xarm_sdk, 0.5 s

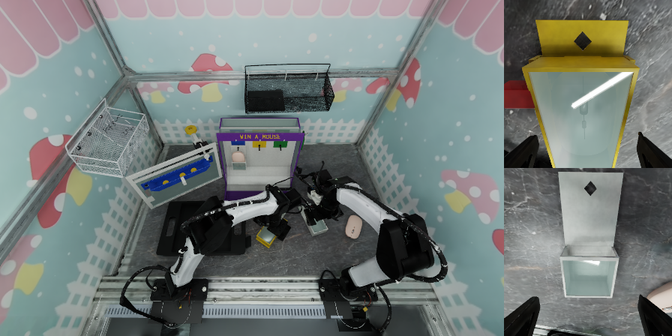R 242 -235 78, -1 1 -100, 31 -95 -1, 91. L 209 -35 42, -4 2 -100, -60 -80 1, 91. Camera -126 37 881, 62 1 -78, 0 -100 -1
right.set_servo_cartesian([242.4, -234.7, 78.2, -179.6, 0.2, 17.8])
right.set_gripper_position(845)
left.set_servo_cartesian([209.0, -35.2, 41.5, 179.3, 2.6, -37.0])
left.set_gripper_position(845)

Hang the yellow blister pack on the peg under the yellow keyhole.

right.set_servo_cartesian([242.3, -234.6, 78.1, -179.6, 0.2, 17.8])
right.set_gripper_position(847)
left.set_servo_cartesian([207.9, -32.2, 22.8, 179.9, 4.4, -36.9])
left.set_gripper_position(846)
